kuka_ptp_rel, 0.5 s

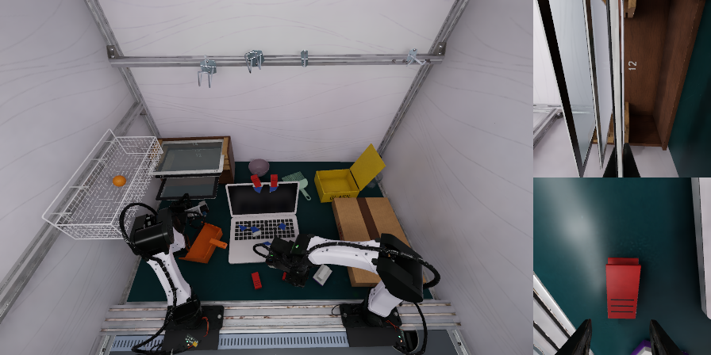R joints 63 96 60 -55 0 -7, 118 -58 40, -1 -2 -100, 95 -32 -1, 47. L joints 20 118 33 87 20 87, 450 409 114, 100 1 3, 3 0 -100, 5. Camera -134 52 890, 66 0 -75, -1 -100 0

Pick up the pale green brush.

R: PTP_REL {A1 -23.11, A2 -5.44, A3 -2.75, A4 7.63, A5 -1.33, A6 1.92}
R: GRIP(48.0)
L: GRIP(0.1)
